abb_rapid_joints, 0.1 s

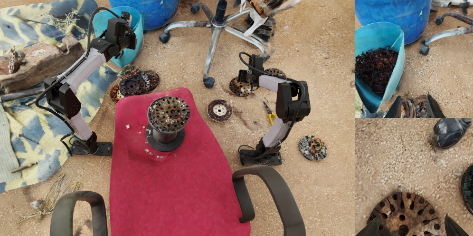R joints 9 103 60 -8 11 10, 448 -380 80, 64 -8 -76, -9 -100 3, 74. L joints -27 98 95 -30 -14 -8, 471 236 313, 85 -14 -52, -17 -99 -1, 29. Camera -294 -22 1043, 43 2 -90, 5 -100 0
T_ROB_R: MoveAbsJ [9.1,102.6,59.5,-8.2,11.4,10.3], vmax, fine, tool0;
T_ROB_R: g_MoveTo 74.5;
T_ROB_L: MoveAbsJ [-26.6,98.1,94.9,-29.6,-14.1,-8.3], vmax, fine, tool0;
T_ROB_L: g_MoveTo 29.0;

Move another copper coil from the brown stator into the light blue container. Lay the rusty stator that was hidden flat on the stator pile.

T_ROB_R: MoveAbsJ [15.8,101.6,55.2,-5.9,14.9,14.8], vmax, fine, tool0;
T_ROB_R: g_MoveTo 75.1;
T_ROB_L: MoveAbsJ [-35.9,90.0,90.8,-36.5,-16.5,-7.9], vmax, fine, tool0;
T_ROB_L: g_MoveTo 28.8;
